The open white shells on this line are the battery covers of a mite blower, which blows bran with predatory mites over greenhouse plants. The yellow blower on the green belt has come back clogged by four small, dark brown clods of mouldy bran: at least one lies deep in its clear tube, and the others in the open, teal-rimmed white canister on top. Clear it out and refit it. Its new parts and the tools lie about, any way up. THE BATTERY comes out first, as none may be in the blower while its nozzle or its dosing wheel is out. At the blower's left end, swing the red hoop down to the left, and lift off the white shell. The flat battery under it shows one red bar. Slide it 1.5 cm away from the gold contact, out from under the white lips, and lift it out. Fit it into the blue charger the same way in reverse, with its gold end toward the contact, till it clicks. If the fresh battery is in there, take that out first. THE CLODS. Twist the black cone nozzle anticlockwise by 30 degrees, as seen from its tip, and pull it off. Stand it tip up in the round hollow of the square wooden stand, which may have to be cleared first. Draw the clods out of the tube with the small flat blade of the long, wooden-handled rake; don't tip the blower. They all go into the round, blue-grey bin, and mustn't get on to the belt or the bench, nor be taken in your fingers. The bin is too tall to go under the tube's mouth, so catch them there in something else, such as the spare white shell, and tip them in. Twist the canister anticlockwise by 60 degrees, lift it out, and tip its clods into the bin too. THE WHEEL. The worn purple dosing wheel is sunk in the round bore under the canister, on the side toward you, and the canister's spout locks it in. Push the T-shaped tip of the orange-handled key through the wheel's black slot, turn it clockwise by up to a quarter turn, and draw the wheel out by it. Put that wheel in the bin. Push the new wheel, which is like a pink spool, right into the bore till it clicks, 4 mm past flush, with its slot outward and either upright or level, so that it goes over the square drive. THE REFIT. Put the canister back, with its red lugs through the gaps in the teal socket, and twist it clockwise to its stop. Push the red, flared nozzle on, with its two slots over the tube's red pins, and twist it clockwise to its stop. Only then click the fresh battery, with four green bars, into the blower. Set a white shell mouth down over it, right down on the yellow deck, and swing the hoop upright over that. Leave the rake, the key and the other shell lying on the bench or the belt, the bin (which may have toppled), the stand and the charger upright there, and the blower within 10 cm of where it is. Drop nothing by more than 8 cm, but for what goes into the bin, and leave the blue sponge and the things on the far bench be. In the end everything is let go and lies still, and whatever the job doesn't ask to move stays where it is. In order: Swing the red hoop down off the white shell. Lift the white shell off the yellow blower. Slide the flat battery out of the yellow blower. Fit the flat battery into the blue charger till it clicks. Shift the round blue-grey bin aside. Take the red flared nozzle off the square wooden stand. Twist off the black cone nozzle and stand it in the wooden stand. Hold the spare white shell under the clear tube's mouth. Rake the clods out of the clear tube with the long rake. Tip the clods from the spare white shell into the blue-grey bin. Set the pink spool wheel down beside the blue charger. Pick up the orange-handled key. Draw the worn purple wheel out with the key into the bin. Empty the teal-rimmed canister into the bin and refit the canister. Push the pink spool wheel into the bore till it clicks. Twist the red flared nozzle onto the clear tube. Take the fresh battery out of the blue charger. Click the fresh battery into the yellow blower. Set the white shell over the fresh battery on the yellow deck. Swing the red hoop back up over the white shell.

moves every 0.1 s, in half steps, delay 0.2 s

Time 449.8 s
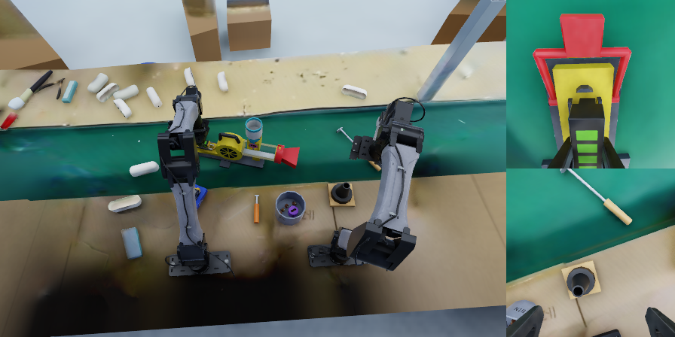C561 R586688361511593535596500471091 L444738409499600508523493597023

L499478498510500497490
L498482497508500498490
L498482497508500498490
L496482498507500496490
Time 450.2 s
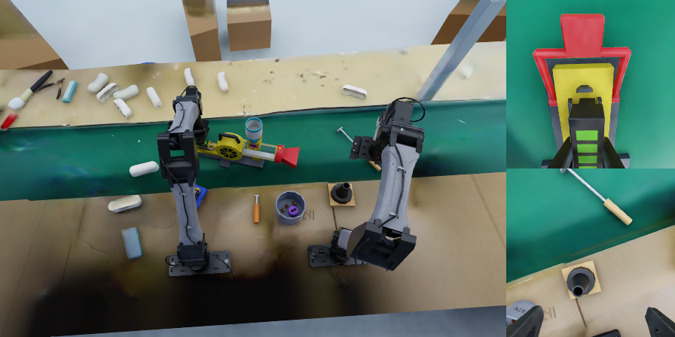C561 R586688361511593535596500471091 L444738409499600508523492597023

L496482498507500496490
L496482498507500496490
L498482497507500496490
L498482497507500496490
L499482498505500497490
L498482497
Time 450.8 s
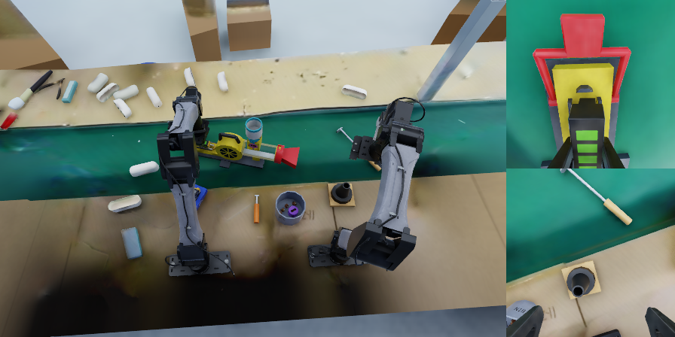C561 R586688361511593535596500471091 L444738409499600510523491597023

L498484497
L499484498
L500484500
L501484502
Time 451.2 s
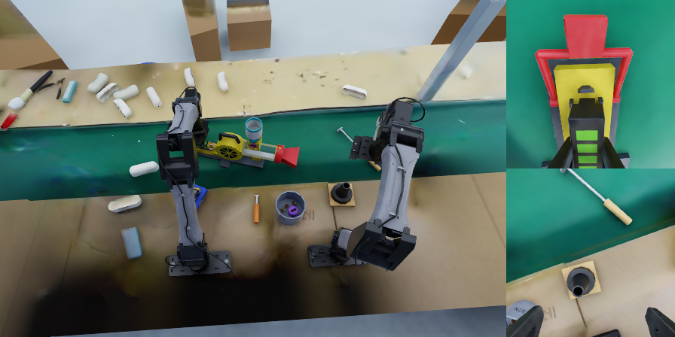C561 R586688361511593535596500471091 L444738409500599511523490597023

L499486503
L499490505
L497494507
L497498507
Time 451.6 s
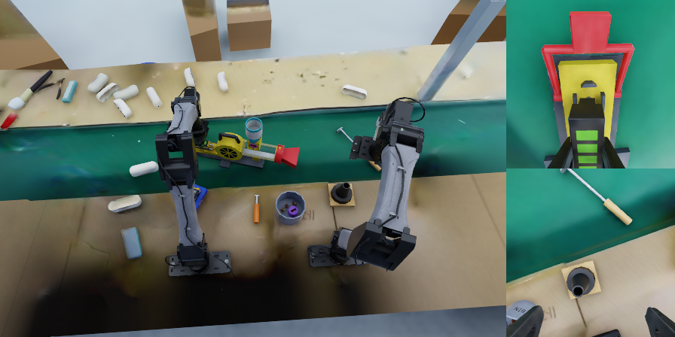C561 R586688361511593535596500471091 L444737408501599511523490597023

L497498507
L497496507
L497496507
L497496507
L499498505
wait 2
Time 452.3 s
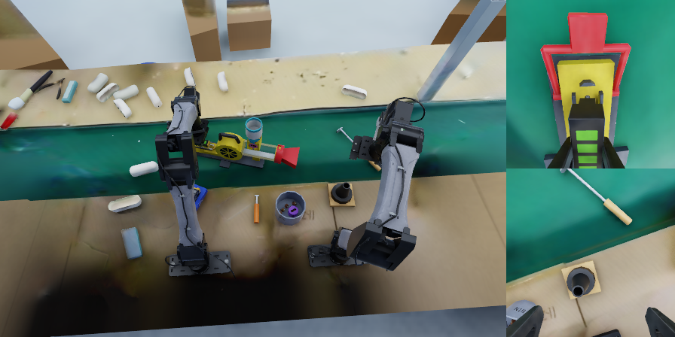C561 R586688361511593535596500471091 L444736408501599511523489597023

hold
L498504504
L494506506503500501490
L494506506
L495508503
L496508505
L498508504
L498508504
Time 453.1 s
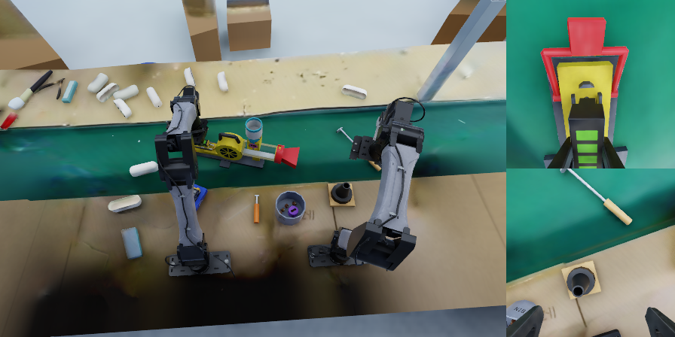C561 R586688361511593535596500471092 L444736409501599511523489597023

L498508504
L498508504
L498508501
L500508500
L500506500
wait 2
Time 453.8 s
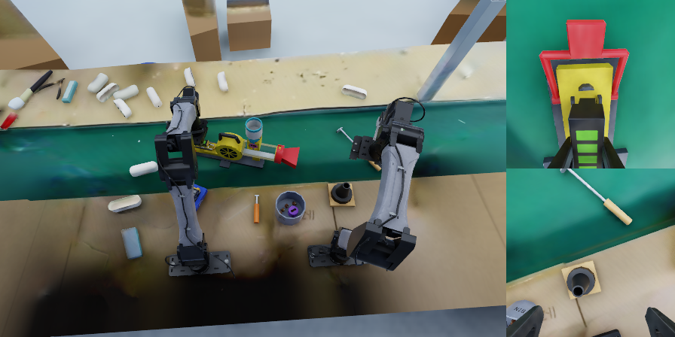C561 R586688361511593535596500471092 L443737409501599512523488597023

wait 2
L500506500
L501510502
L501512502
L500516500
L502518499
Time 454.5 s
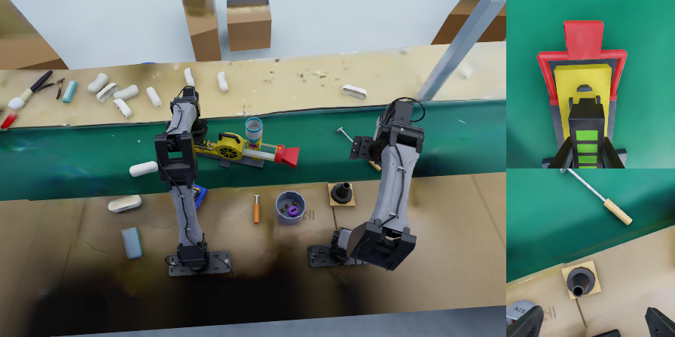C561 R586688361511593535596500471092 L443737409501599513523488596023

L501520497
L499518494
L499516491
L497512488
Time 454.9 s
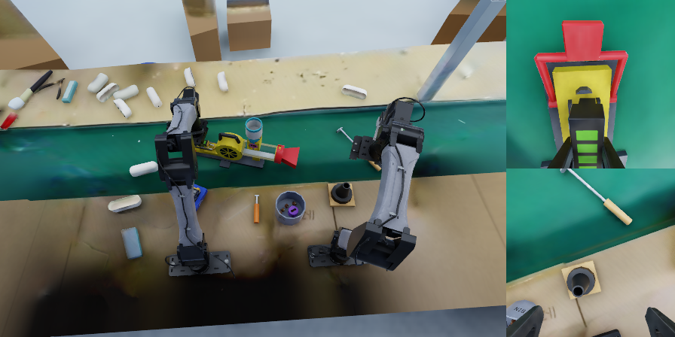C561 R586688361511593535596500471092 L443738409501599513523487596023

L496506486
L496502489497498499490
L497502490491498501490
L498502492485498502490
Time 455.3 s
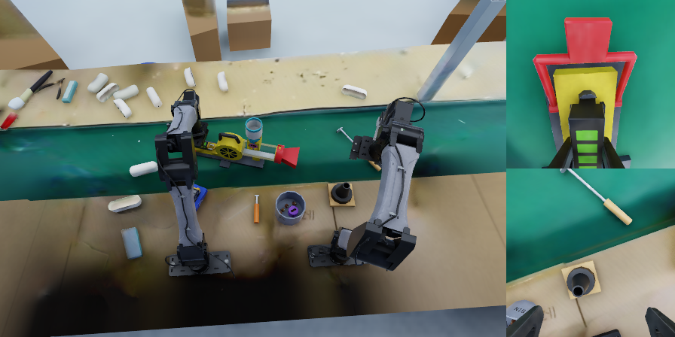C561 R586688361511593535596500471092 L443739409501599513524487596023

L498502492479498503490
L498512492475498506490
L499526482469498507490
L502532473470498504490
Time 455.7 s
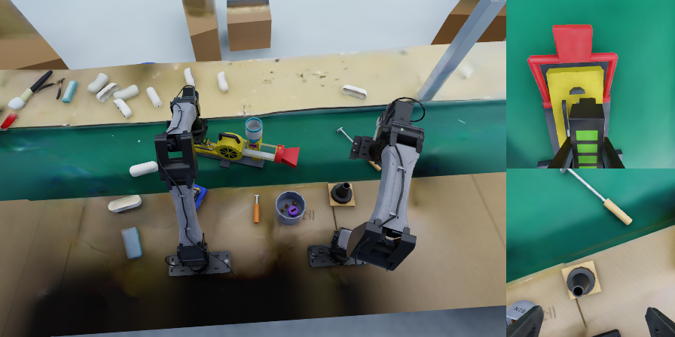C561 R586688361511593535596500471092 L443736411501599514524486596023

L503530475474498504490
L505524474479498503490
L505520478483498503490
L504522479483498503490
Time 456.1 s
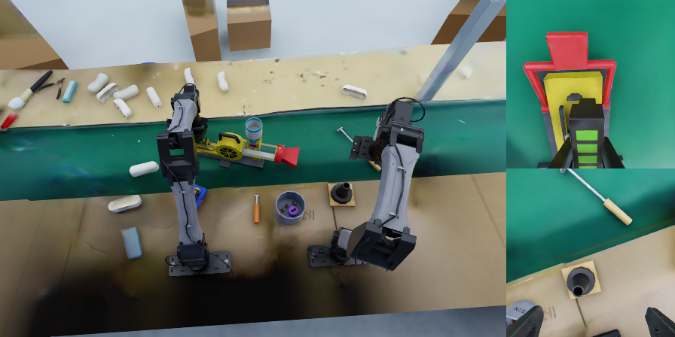C561 R586688361511593535596500471092 L442738412500600508524492597023

L502522480485498502490
L503522482485498502490
L503522482486498504490
L503518482488498503490
